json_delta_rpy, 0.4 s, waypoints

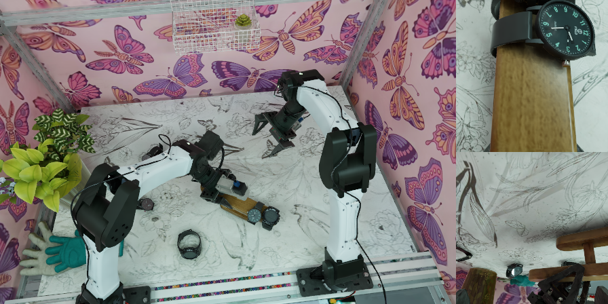R 389 -164 146, -14 52 -84, -89 -44 -13, 89. L 243 -48 75, -32 -56 -76, -84 55 -5, 49. Camera -87 -17 865, 54 -4 -84, -10 -99 -2

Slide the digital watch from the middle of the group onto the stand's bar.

{"right": {"position": {"x": -0.1, "y": -0.1, "z": -0.2}, "grip": 0.97}, "left": {"position": {"x": -13.3, "y": 3.8, "z": -5.9}, "rotation": {"roll": 0.6, "pitch": 3.1, "yaw": -1.0}, "grip": 0.48}}
